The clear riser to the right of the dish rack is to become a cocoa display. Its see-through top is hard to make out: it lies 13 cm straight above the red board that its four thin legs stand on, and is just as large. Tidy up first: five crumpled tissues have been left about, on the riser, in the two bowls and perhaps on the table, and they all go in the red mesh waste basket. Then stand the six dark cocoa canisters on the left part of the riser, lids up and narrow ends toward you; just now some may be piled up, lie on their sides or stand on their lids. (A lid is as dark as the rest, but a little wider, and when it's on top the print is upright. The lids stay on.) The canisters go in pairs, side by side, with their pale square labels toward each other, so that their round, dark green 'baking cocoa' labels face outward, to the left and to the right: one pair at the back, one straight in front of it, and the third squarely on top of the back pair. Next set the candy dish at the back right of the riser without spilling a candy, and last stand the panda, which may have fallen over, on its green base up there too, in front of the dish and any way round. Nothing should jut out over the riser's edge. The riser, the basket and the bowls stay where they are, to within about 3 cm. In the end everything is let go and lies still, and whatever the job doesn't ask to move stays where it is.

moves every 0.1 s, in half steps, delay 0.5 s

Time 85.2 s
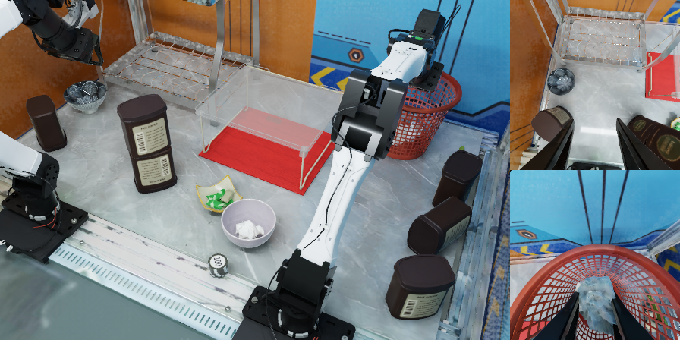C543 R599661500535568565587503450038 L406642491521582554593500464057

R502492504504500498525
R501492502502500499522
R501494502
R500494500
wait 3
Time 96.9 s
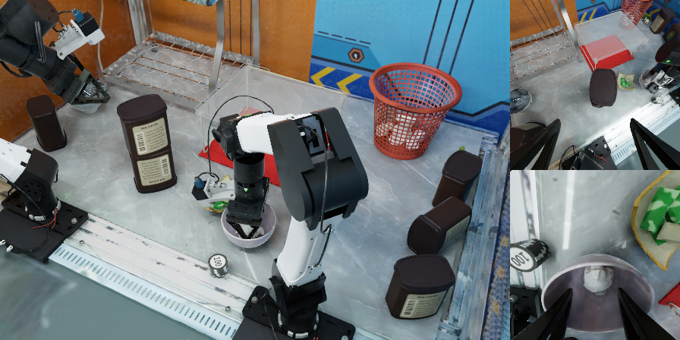C543 R498693410500600501520499598061 L424632447558572539557499418094

R500516504 L513510500503506496500
R500516504498502501500 L511514504
R500516504 L507516505502502499500
R500516504 L508516507501500502500
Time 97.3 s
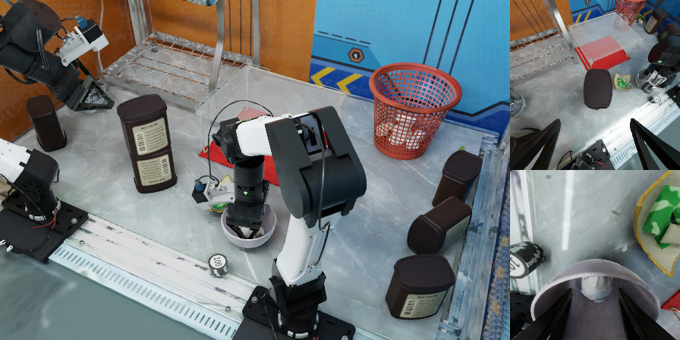C543 R498696411500600502520498598061 L426635446561570537554498416094

R499514503 L507510505
R497510504 L506506504
R497508504 L505504502
R499508503 L504504500
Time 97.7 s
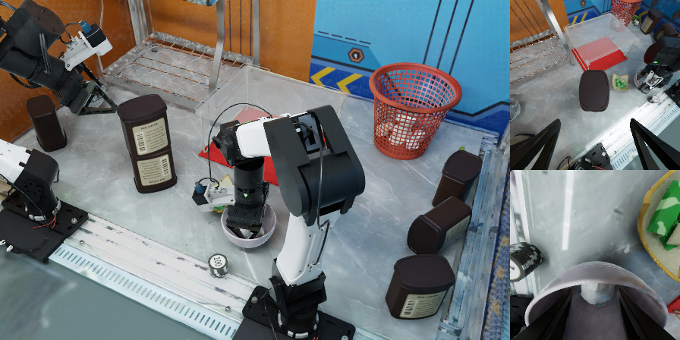C543 R498697410500600502520498598061 L428636446562570536552498415094

R500508504 L503506501
R499508503 L504506503
R499508503 L504506503
R499508503 L503506501
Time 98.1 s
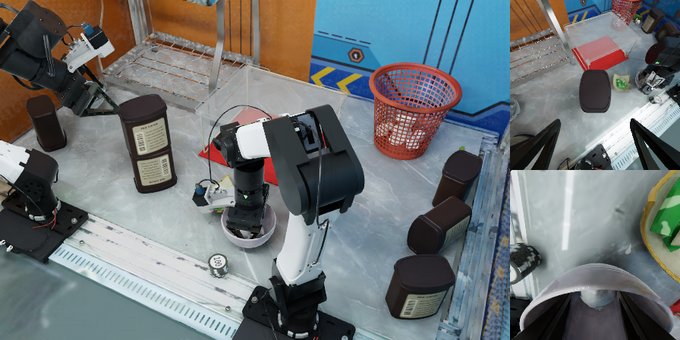C543 R498698410500600502520498598061 L428637446562570536552498415094

R499508503 L503504501
R499508503 L503504501
R499508503 L504504503
R499506503 L504504503
R499506503 L504504503
R499506503 L504504503
R498506501 L503504501
R499506503 L503504501
R499506503 L504504503
R499506503 L504504503
R499506503 L503504501
R499506503 L503504501
R499506503 L504504503
R499506503 L504504503
R498506501 L503504501
R499506503 L504504503
R499506503 L504504503
R499506503497500499460 L503504501
R499506503497500499460 L503504501
R499502503498500501460 L504504503
R497498504501500502466 L504504503
R497496504501500502466 L503504501
R497496504501500502466 L503504501
R497496504 L504504503
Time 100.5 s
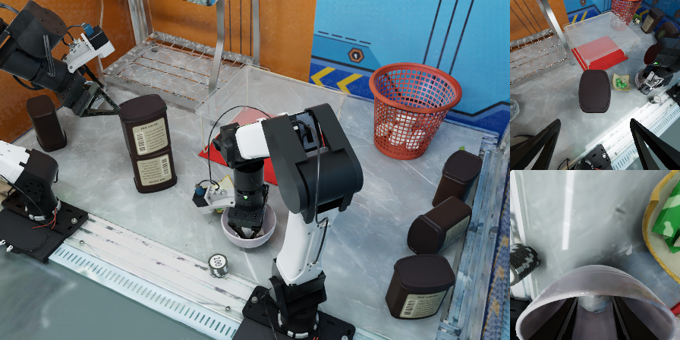C543 R498699410501600500520500598035 L428637446562570536552498415094

R497496504 L504504503
R497496504 L504504503
R497496504 L503504501
R497496504 L503504501
R497496504 L504504503
R501468493497502499490 L504504503
R503442483493502499490 L503504501
R505442482493502499490 L503504501
R506430486498510501490 L504504503
R509424487499516503490 L504504503
R508412494503520505490 L503504501
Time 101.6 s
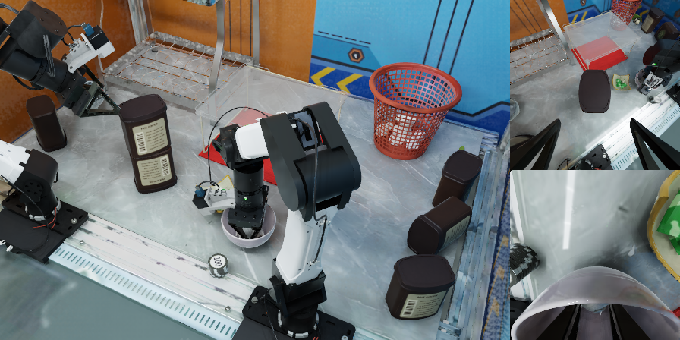C543 R498699410501600500520500598034 L428637446562570536552498415094

R515410508509530509490 L503504501
R524416517511538508490 L504504503
R521442512507534505490 L504504503
R525448519507536505490 L504504503
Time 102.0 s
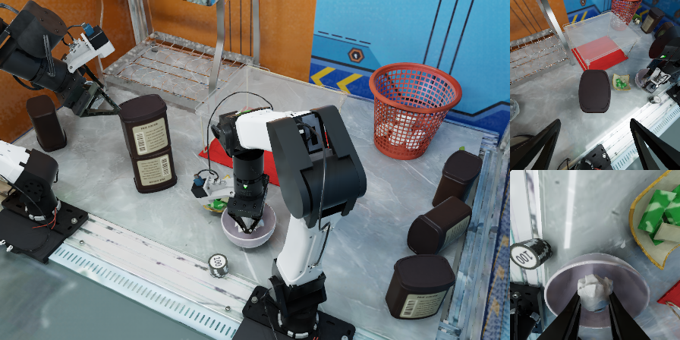C543 R498690410500600500520500598034 L428637446562570536552498415094

R532448524510542506490 L503504501
R544442539515550508490 L503504501
R547440546518552509490 L504504503
R552444546517550507490 L504504503
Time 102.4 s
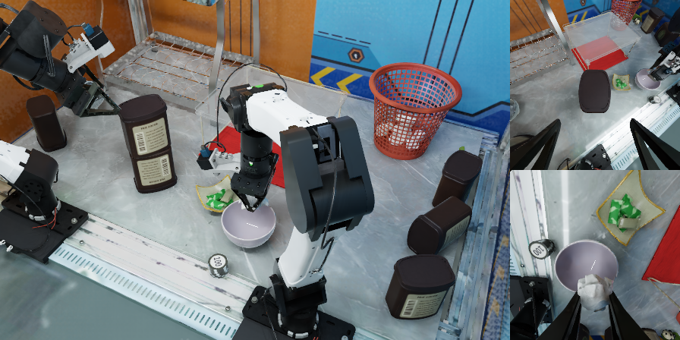C543 R501675414496600508536494593034 L428637446562570536552498415094

R554448547517550507490 L503504501
R556452550515550508490 L503504501
R557458552515550508490 L504504503
R538472541510536506490 L504504503
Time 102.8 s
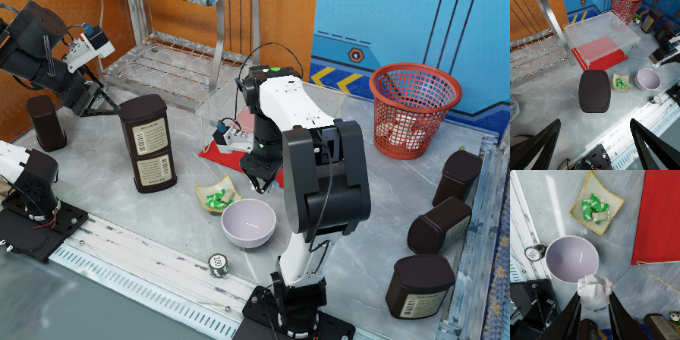C543 R507668420496599515555490583034 L428637446562570536552498415094

R538472541512536507490 L503504501
R544468548514538506490 L504504503
R543468546514534506490 L504504503
R548466552516536505490 L504504503
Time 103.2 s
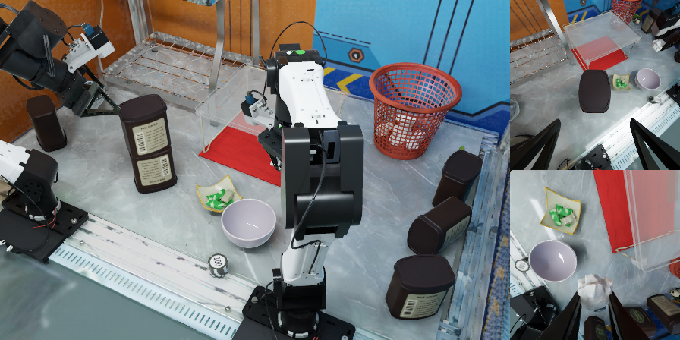C543 R516661427498597523572486568034 L428637446562570536552498415094

R550466556518536505490 L503504501
R547466555518534505490 L503504501
R551464559521534506490 L503504501
R557462561521536506490 L503504501
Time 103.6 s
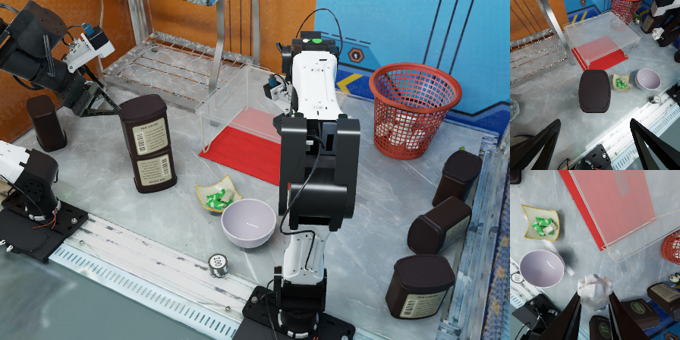C543 R524657432500596527584485553034 L428637446562570536552498415094

R557462561521534506490 L505504502502500499500
R559462565522534505490 L508506503
R559462565522534505490 L510508502502502499500
R559460567522534505490 L511508504
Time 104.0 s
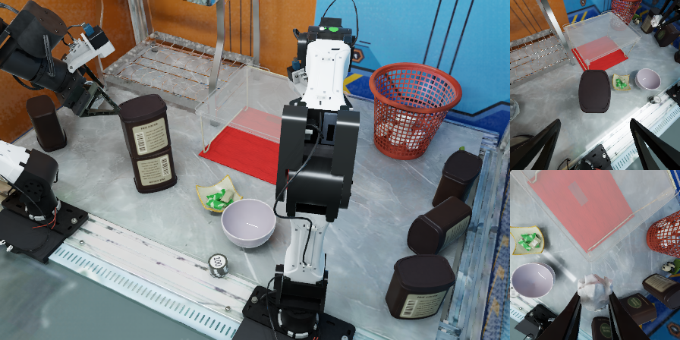C543 R532653438503595532591484538034 L428637446562570536552498415094

R565460568524534504490 L513512505
R566460570524534504490 L515514508501502497500
R568460571527534505490 L517518507
R550468556521526503490 L513510505
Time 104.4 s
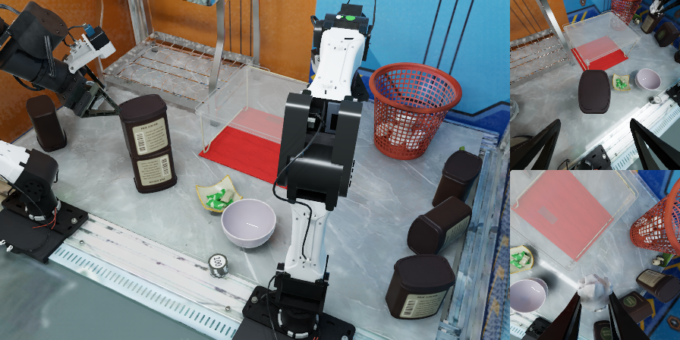C543 R541649446507593537596484522034 L429638446562570536552498414094

R550470556521524503490 L515508504502504495500
R554470560524526504490 L516508505502504495500
R569464573526530503490 L518516509
R555472558523524502490 L514510506
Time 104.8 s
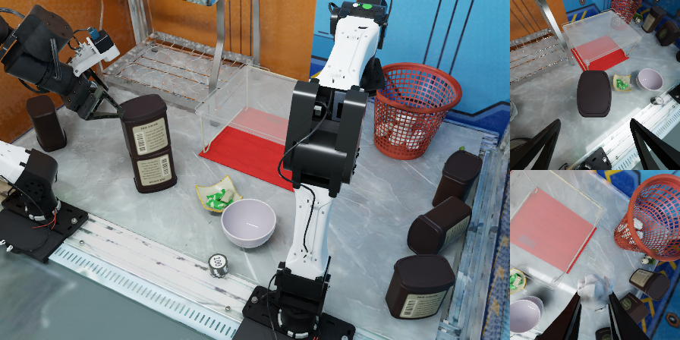C543 R552644456513589544599485503034 L430641447562570537552499415094

R556474559523522502490 L516510505
R559476560525524501490 L517510507
R573472576530528501490 L520516508
R557478561525522501490 L516512505
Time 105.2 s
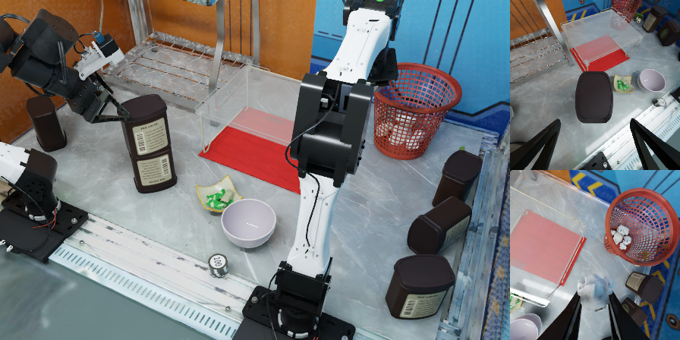C543 R559641461516587547599486492034 L432643448562569536552498414094

R558482563527522500490 L517512507
R563484565530522501490 L518514509
R576482577533526499490 L519518511
R562482563529520499490 L517514507
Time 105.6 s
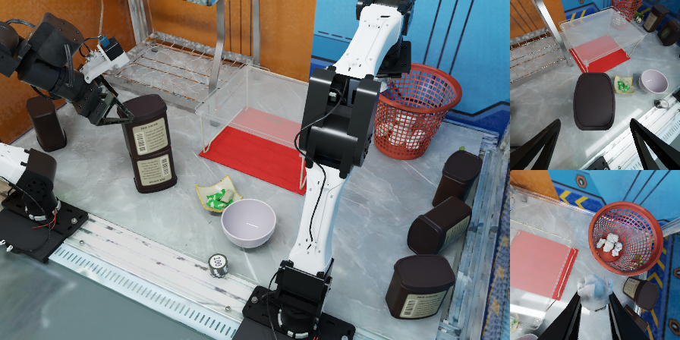C543 R569639470521583552597489479034 L434645449563569536551498414094

R559490565529520499490 L519512506
R559496567530520498490 L520514508
R571500577535522498490 L521520510
R560496562529518499490 L515516508
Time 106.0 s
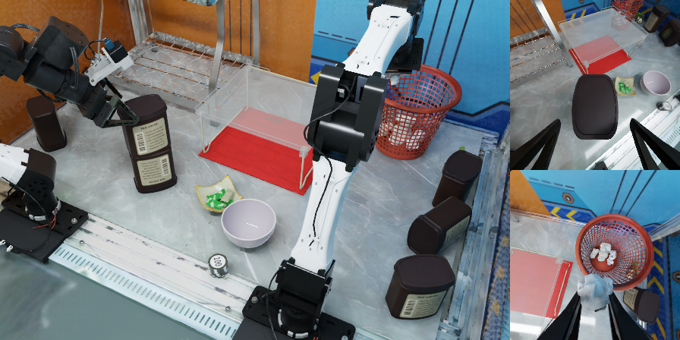C543 R576640476524579556595491471034 L435647450563569536551498414094

R557506561529518499490 L514512506502500499500
R552510561528516498490 L514510506
R554520565528516498490 L515514508
R546520553523514497490 L512512507
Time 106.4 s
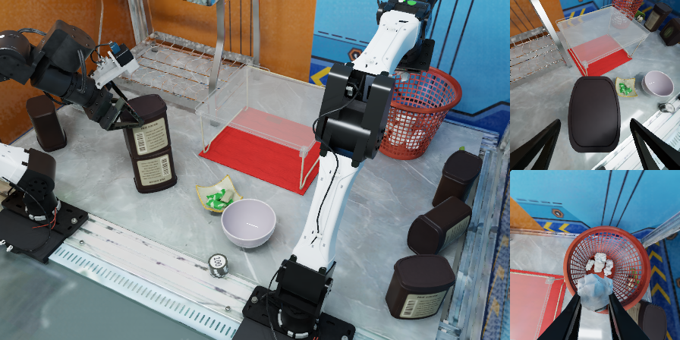C543 R584642483528575560593495463034 L437649451563569536551498414094

R540528545518512500490 L511510508
R532524538513510500490 L511508508
R527526536513508498490 L509510509
R526524534511506499490 L508510507
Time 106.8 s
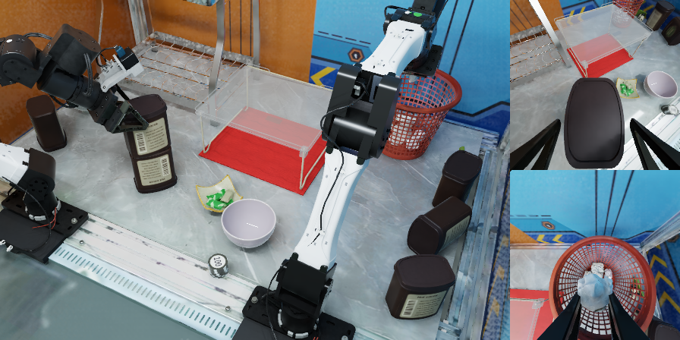C543 R591647490532571563590499456034 L439652452563569536551498414094

R523512529510506497490 L507508505
R520506528510506497490 L508508503
R519500526512506497490 L506508504
R520494528512506497490 L506510504501500502500
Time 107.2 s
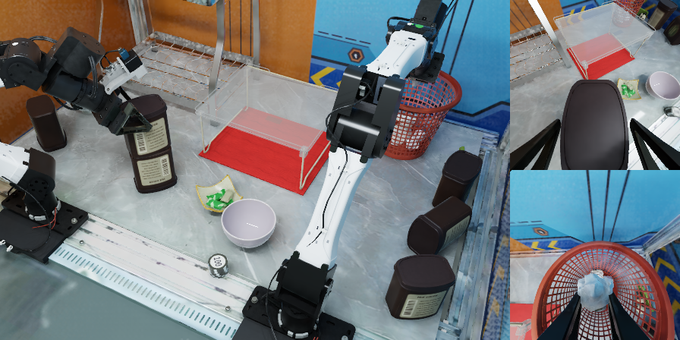C543 R595653494533569565588502453034 L440653453563569537551499414094

R519496526512506497490 L504510505
R519498526509506496490 L504510503
R519502524509506496490 L504510503
R518496522509506496490 L504506503
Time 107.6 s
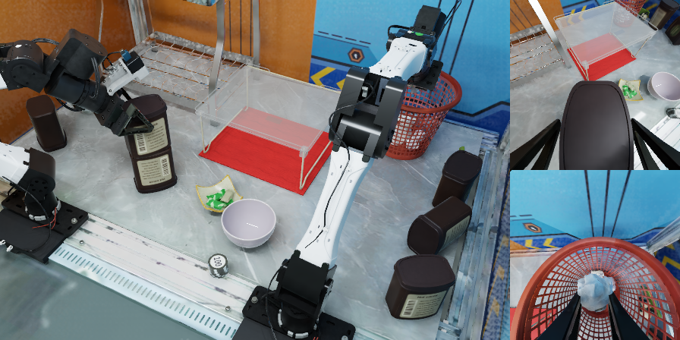C543 R596659496532570563588502453034 L441654454563569537552499414094

R516492519509506496490 L504504503
R516486519511506495490 L503502501
R515484517511506495490 L503502501
R515484517511506495490 L501504502
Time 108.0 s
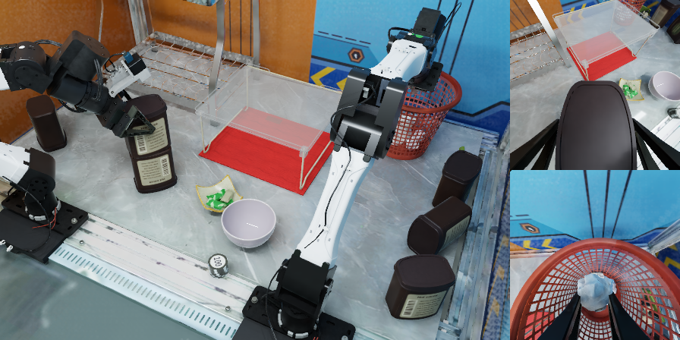C543 R597661498532570563588502453034 L441656454562569537552499414094

R515484517511506495490 L501504502
R515484517511506495490 L501504502
R515484517511506495490
R512486514509504496490
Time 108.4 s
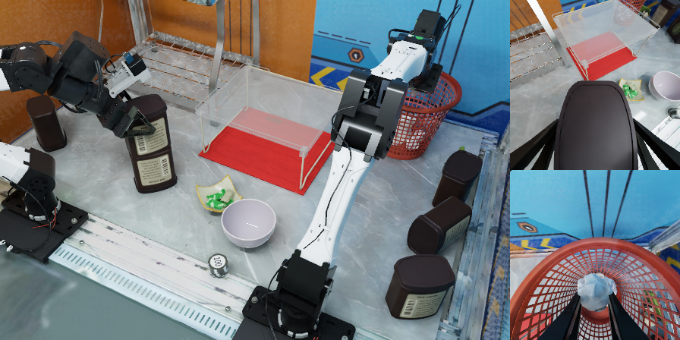C543 R598662498532570563588502453034 L441656454562569537552499414094

R508490512505504497490
R507494505
R504498503
hold
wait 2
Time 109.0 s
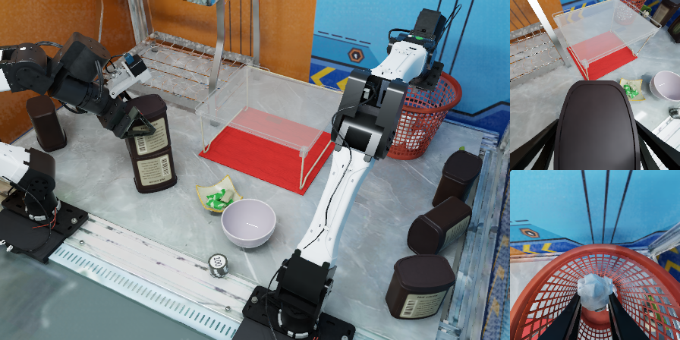C543 R599661500534568565588503452034 L441656454562569537552500414094

R502502499500502500540 L500500500500500500460
R500502500500500500540 L500500500500500500460
R500502500500500500540 L500500500500500500460
R500504500500500500515 L500500500500500500460
R492492488498500501510 L500500500500500500460
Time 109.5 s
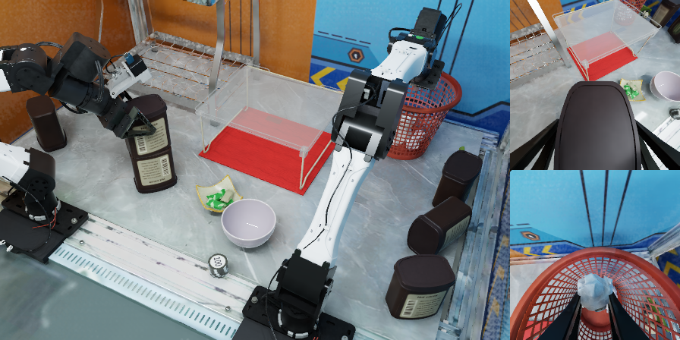C543 R599660500534567566587503451034 L441656454562569537552500414094

R486480476 L500500500500500500460
R476460456 L499470503500498500490
R469434437498496501500 L499442503501496497490
R471412432 L512418514502492495490
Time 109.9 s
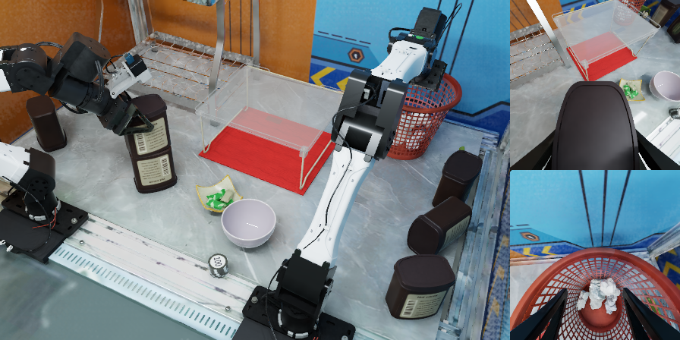C543 R599660500535567566587503451078 L442656454562569537551500414071

R478408433505496496500 L528396526505488487490
R483430435503496496500 L542390535506484481490
R484458432499494498500 L550396547507480479490
R483474430496492500500 L556406555506476479490
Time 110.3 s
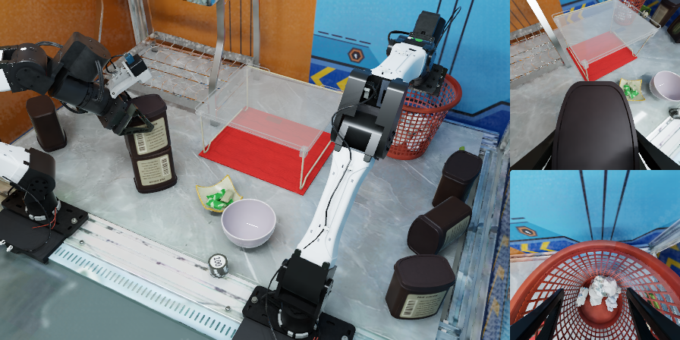C543 R598662498533569564587503451085 L441656454561570537551500414071

R483474428497492499500 L559414560506476481490
R486466427501492497500 L568422565506474481490
R485466425501494497500 L571426568508474480490
R489464427503494496500 L575428570507474479490
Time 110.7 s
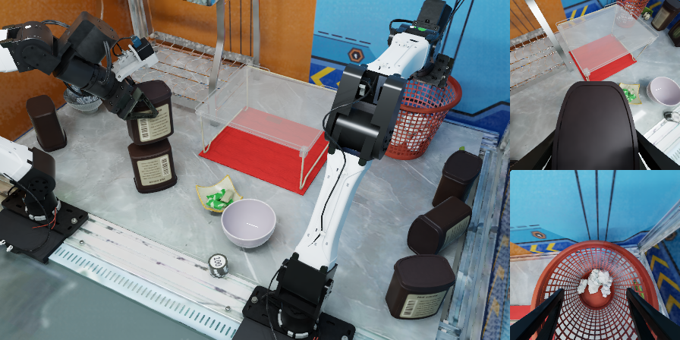C543 R597650489536567565586503450085 L445647457559571538553501415071

R490470429503494496500 L576430574509474478490
R491478427503494496500 L577430576509474478490
R490484429503494496500 L574432573510474479490
R490486429503494496500 L575434575508474480490
